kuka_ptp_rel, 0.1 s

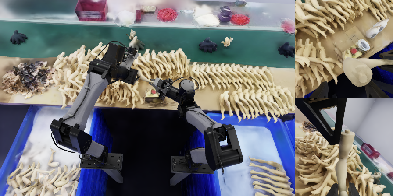R joints 16 75 34 38 -43 -29, 325 -11 252, 51 86 -2, 77 -45 45, 16. L joints -19 82 92 -61 14 2, 332 78 288, 49 -41 -77, -48 -86 15, 50. Camera -192 -5 951, 52 1 -85, 4 -100 1

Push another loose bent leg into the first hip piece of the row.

R: PTP_REL {A1 0.00, A2 -0.09, A3 0.11, A4 -0.39, A5 0.07, A6 5.36}
R: GRIP(0.0)
L: PTP_REL {A1 0.78, A2 1.98, A3 2.58, A4 -1.27, A5 1.84, A6 1.59}
L: GRIP(50.2)
